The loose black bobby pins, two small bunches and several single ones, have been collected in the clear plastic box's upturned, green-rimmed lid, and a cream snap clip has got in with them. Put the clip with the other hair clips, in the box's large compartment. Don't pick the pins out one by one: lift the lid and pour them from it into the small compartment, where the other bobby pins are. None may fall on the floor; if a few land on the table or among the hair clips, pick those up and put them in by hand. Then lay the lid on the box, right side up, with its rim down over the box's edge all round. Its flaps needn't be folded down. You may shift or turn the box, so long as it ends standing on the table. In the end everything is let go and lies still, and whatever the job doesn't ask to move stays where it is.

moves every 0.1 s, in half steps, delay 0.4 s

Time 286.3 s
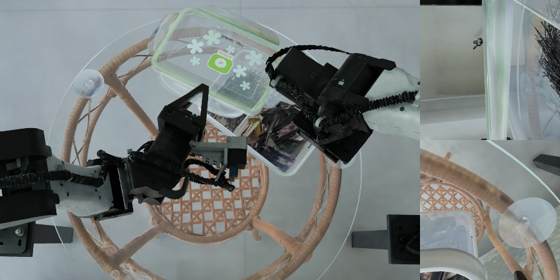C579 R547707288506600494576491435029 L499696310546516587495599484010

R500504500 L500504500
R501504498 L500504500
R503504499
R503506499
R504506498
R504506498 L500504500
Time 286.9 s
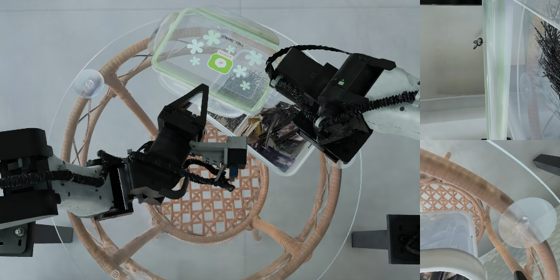C579 R547707288506600494576491435029 L499696310546516587495599484010

R504508498 L500504500
R505508496
R505508496
R505508496
R505508496
R505508496
R505506496
R505504496
R505502496
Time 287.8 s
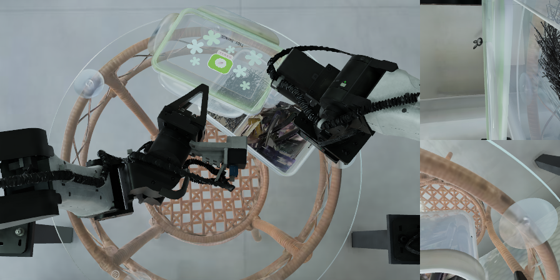C579 R547707288505600495576493435029 L499696310546516587496599484010

R505502496
R505502496
R505502496
R505502496
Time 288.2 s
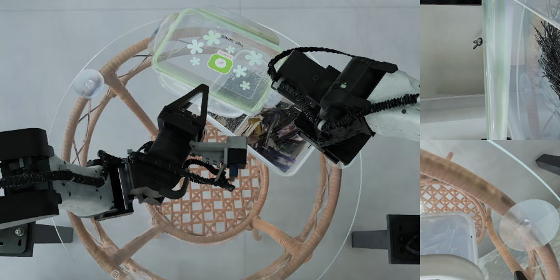C579 R547708288505600495576493435029 L499696310546516587496599484010

R504502498
R504502498
R504502498
R504502498
R504502498
hold
R501502498
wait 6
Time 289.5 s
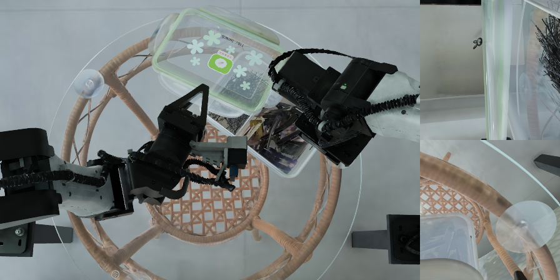C579 R548708288506600495576492435029 L499696310546516587496599484010

hold
hold
R499502502
R499502502503498502500
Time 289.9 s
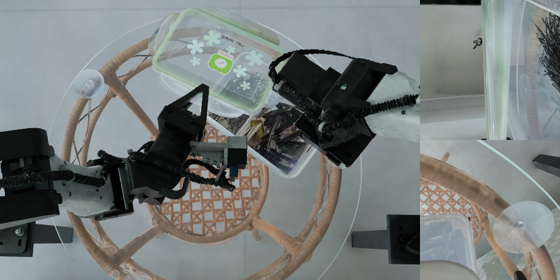C579 R548708287506600494576492435029 L499696310546516587496599484010

R496504502
R496504502504496505500
R495504504506496506500 L500492500
R495504504506494506500 L500484500
R495502504506494506500 L502478497
R494502506506494506500 L505472491
R494500506504494505500 L510476483499498502490
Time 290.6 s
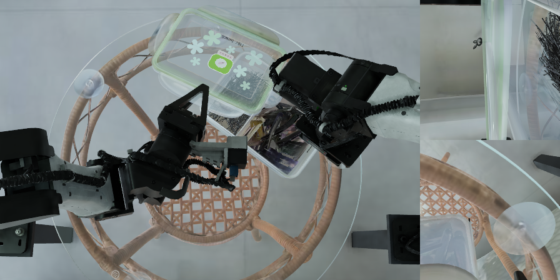C579 R548709287506600495576492435029 L499696310546516587496599484010

R494500506504494505500 L518478474
R494498506504496505500 L521482468
R493498508504498505500 L521484468499500497490
R490496508504498505500 L522484471
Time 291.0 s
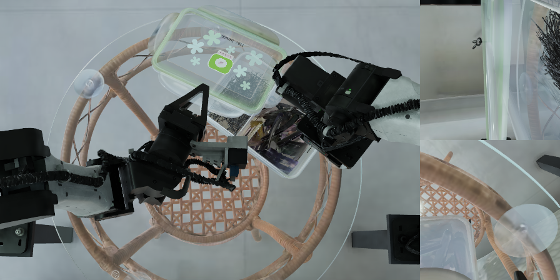C579 R549709287504600496577494436029 L499696310545517587494599484010

R489494510504500505500 L524488472499502495490
R489494510504500505500 L525490471497504493490
R489494510504500505500 L526492469495506492490
R489494510504500505500 L525494473496508491490
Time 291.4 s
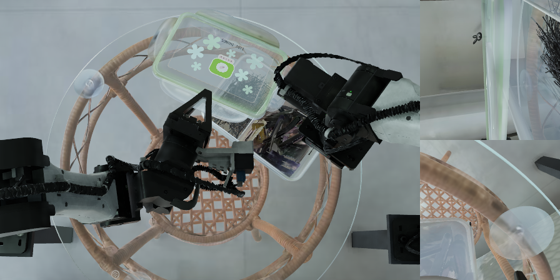C579 R549710286505600496578494438029 L500695307541517590492599485010

R489496510504500505500 L524498475496510491490
R489496510 L525500478496510491490
R490498508 L524500479496510491490
R491498506 L524500479495512492490
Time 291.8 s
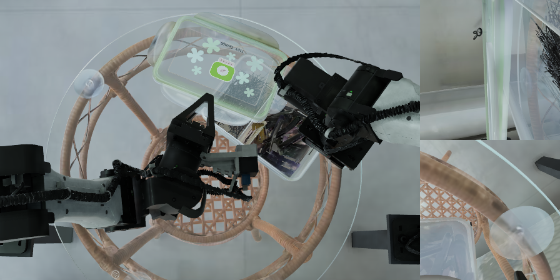C579 R549710287504600496578494438029 L501695305538517591491598485010

R492498505 L524500479497512493490
R494498506 L523498481497512493490
R495496504 L523498481497512493490
R498496503 L523498481497512493490
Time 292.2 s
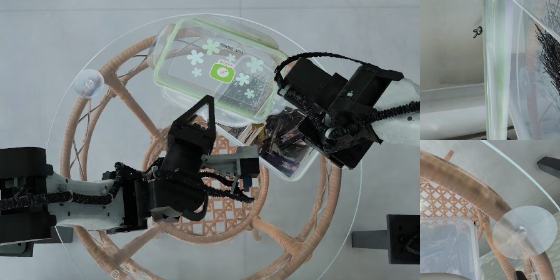C579 R549710287503600496578495438029 L501695305537517591492599485010

R496498502 L523498481497512493490
L523498481497512493490
L523498481497512493490
L523498481497512493490
L523498481497512493490
L525500482497512493490
L523502481497512493490
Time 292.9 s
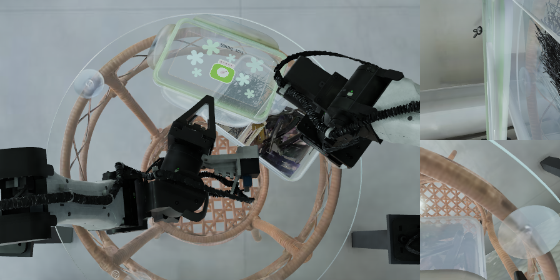C579 R548709288502600497578497438029 L501695305537517591492599485010

L523500481497512493490
L523500481497512493490
L525510482497512493490
L525512482497512493490
L525512482497512493490
L523512481496514495490
L521512480497514498490
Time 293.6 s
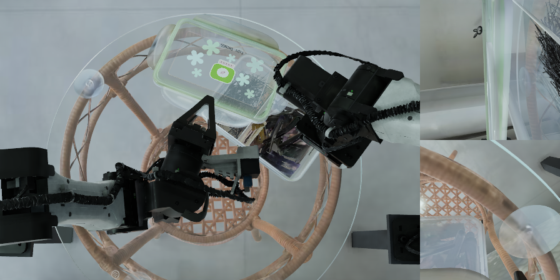C579 R548709288502600497578497438029 L501695305537516591492599485010

L521512480497514498490
L521514480496514500490
L521516480496514500490
L521516480496514500490
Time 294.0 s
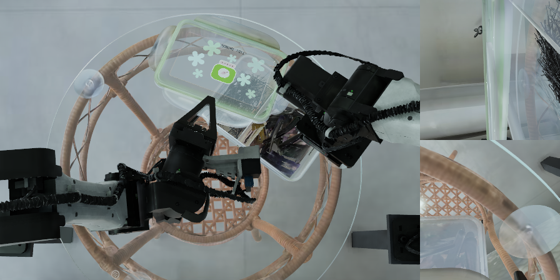C579 R548709288502600497578497438029 L501696305537515592495599485010

L520518482496514500490
L520518482497514501490
L521520480496514502490
L520520482496514502490
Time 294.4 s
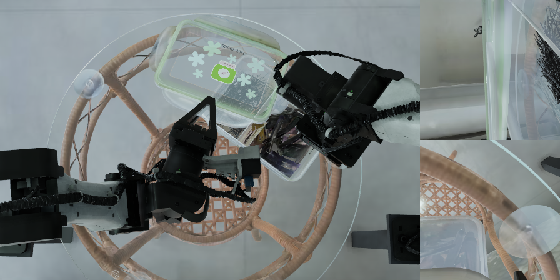C579 R548709288502600497578497438029 L501696305537515592496599485010

L520520482495514504490
L520520482495514504490
L519522481497514505490
L519522481497514505490
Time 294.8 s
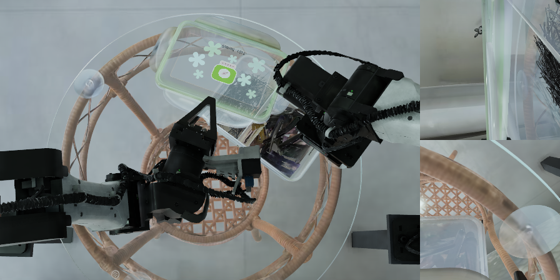C579 R548709288502600497578497438029 L502697305537515592497599485010

L519524481497514505490
L519524481497514505490
L519526481496514507490
L519526481496514507490
L519526481496514507490
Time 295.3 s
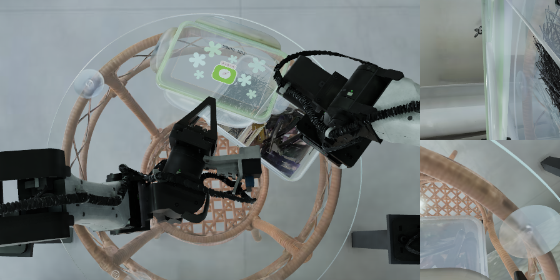C579 R548709288502600497578497438029 L502697305537514592498599485010

L519526481496514507490
L519528481496516507490
L519528481496516507490
L519528481496516507490
L513516482496516507490
L509504482496516507490
L505486484496516507490
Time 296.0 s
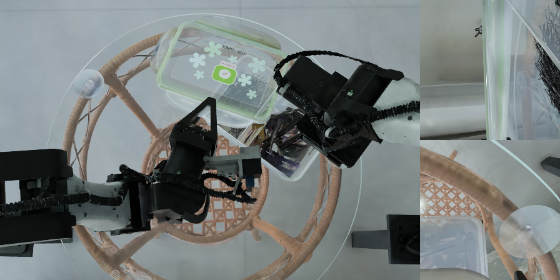C579 R548709288502600497578497438029 L502697305537514592499599486010

L502470485496516507490
L505456484496514507490
L508446486496512502490
L510446487497512498490
L512448488498510492490
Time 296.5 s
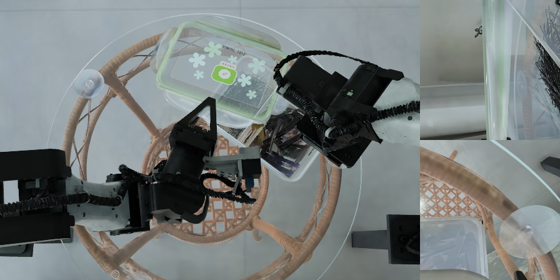C579 R548709288502600497578497438029 L501697305537515592497599485010

L515454490498510487490
L517458491498510485490
L518458490499508483490
L518460490499508483490
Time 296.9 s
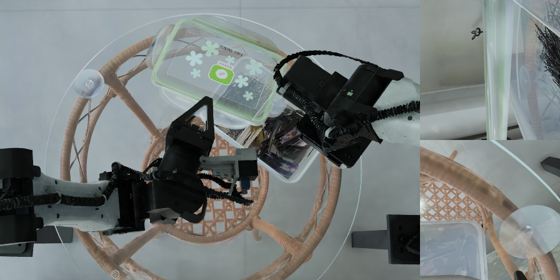C579 R548709288502600497578497438029 L500694304538519591489598484010

L517460491499508483490
L517460491499508483490
L517462491499508483490
L517466491500508481490
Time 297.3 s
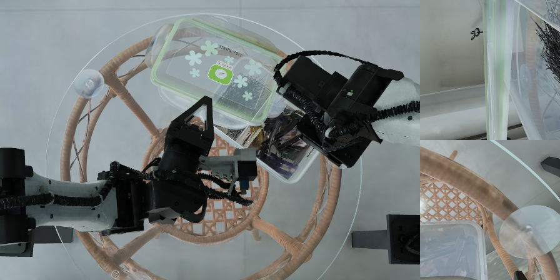C579 R548709288502600497578497438029 L500693304538520590487598484010

L513470494500504481490
L509472496500502481490
L508472498501500482490
L506472501501498482490
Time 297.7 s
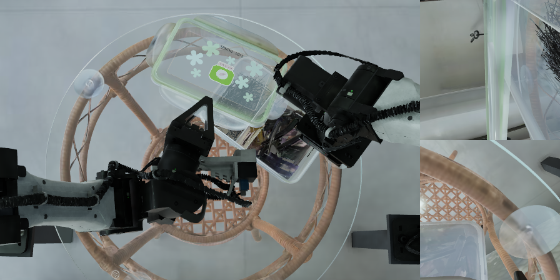C579 R548709288502600497578497438029 L500692303539521590485598484010

L504474505500496484490
L503474507500496484490
L501476505502496485490
L501476505501496487490
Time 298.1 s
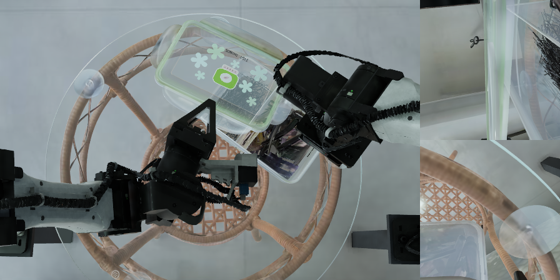C579 R548709288502600497578497438029 L502692302542522588485597483010

L500482504502496489490
L497490505500496493490
L497496505
L497500505
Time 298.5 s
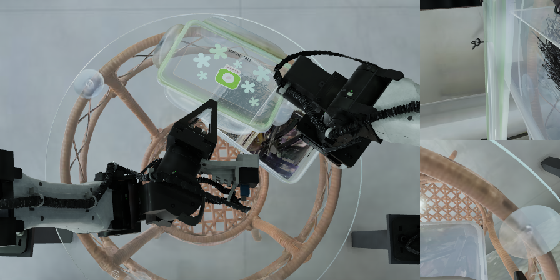C579 R548709288502600497578497438029 L502691302544520588488598484010

L495500504
L496500502
hold
hold
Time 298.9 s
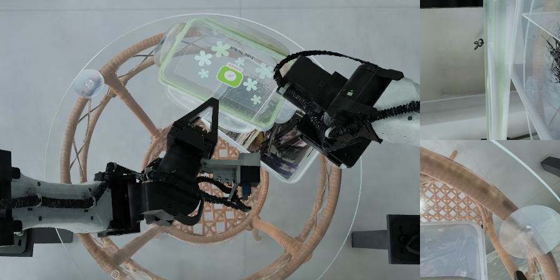C579 R548709288502600497578497438029 L503689302544518588492598484010

hold
L500502500500498500490
L500502500501496498490
L505512496
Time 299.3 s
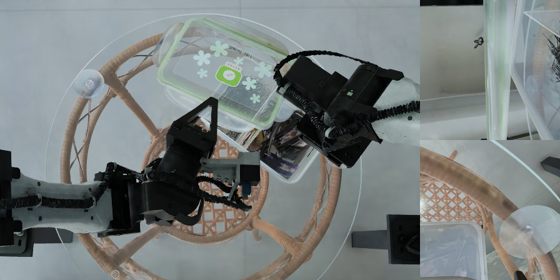C579 R548709288502600497578497438029 L502689302544518588493598483010

L509522494
L512524491
L516532489
L516534489
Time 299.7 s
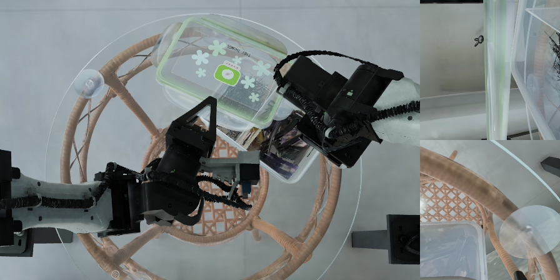C579 R548709288502600497578497438029 L502689302542518589493598484010

L518534490
L520530491
L517530491
L514532492501502503490
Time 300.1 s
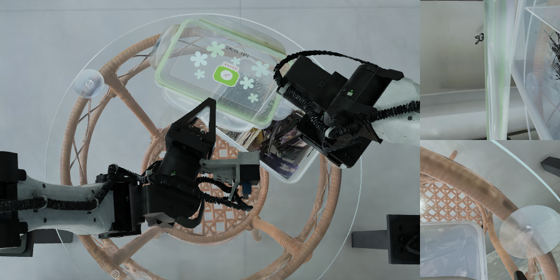C579 R548709288502600497578497438029 L502690302541517589494599484010

L513530494
L512526496
L512522496
L512520496
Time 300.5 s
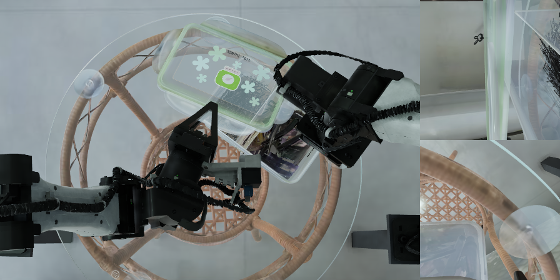C579 R548709288502600497578497438029 L502692301541517589494599484010

L512520496
L510520495
L509518494
L507508497
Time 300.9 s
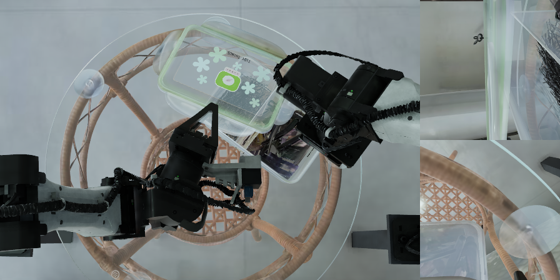C579 R548709288502600497578497438029 L503693301541517589495599484010

L504506498
L501504498
L500504500
L501504498
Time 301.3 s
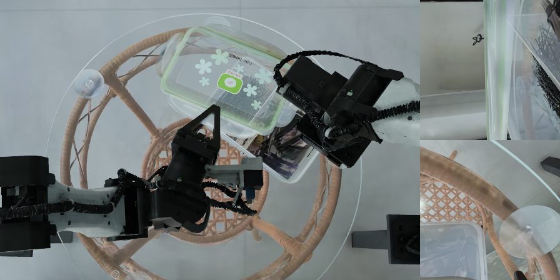C579 R548709288502600497578497438029 L504695301541517589494599484010

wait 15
L500506500
L498506499
L498506499
L497506501
L498522499
L497526501
L497528501
L496528500499500506490
L496528500498500508490
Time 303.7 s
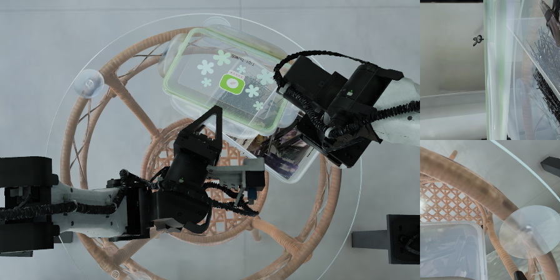C579 R548709288502600497578497438029 L504695301542517589495599484010

L495532501498500508490
L493534500497500510490
L493536500497502510490
L493538500496502511490
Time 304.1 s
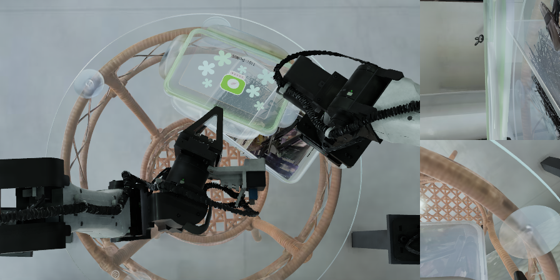C579 R548709288502600497578497438029 L505696301542515590497599485010

L493542500497502512490
L493544500497502512490
L491546499496502514490
L491548499495504516490
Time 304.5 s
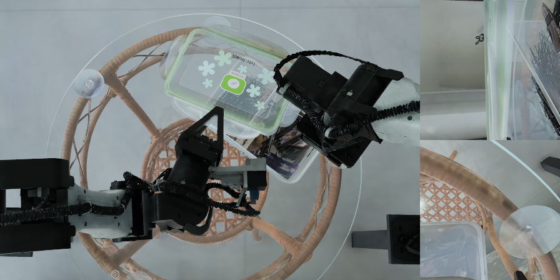C579 R548709288502600497578497438029 L505696301541514590499599486010

L491548499495504516490
L491552499495504516490
L491552499495504516490
L491552499494504517490
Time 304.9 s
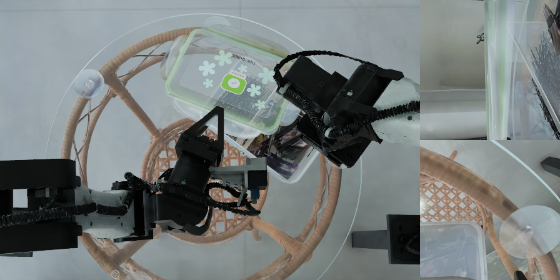C579 R548709288502600497578497438029 L505697301541512591501599486010

L491554499494504517490
L491556499494504517490
L491556499494504517490
L491558499493504519490
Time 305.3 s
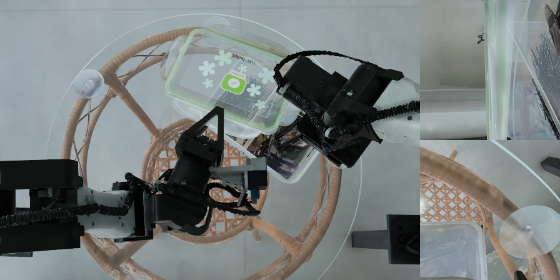C579 R548709288502600497578497438029 L505697301541511591502599487010

L491558499493504519490
L492558498493506519490
L492560498493506519490
L492560498493506519490
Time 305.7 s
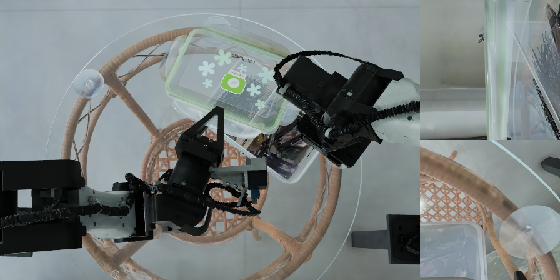C579 R548709288502600497578497438029 L505697301540511591503599487010

L491562499493506519490
L492562498493506519490
L492564498492506521490
L492564498492506521490
L492566498492506521490
